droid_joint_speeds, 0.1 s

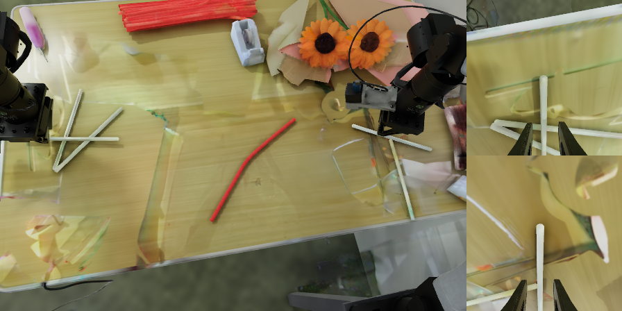R joints -11 113 81 -58 0 -74, 354 -380 35, -1 0 -100, 89 -45 -1, 28. L joints -2 130 106 -67 0 -84, 434 290 32, -1 -1 -100, 99 -15 -1, 28. Camera 119 36 621, 34 -14 -93, -18 -98 9

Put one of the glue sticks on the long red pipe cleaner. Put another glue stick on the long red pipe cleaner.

[0.01, 0.08, -0.12, 0.21, 0.00, 0.01, 0.70, 0.00, 0.04, -0.15, 0.21, 0.00, 0.00, 0.71]
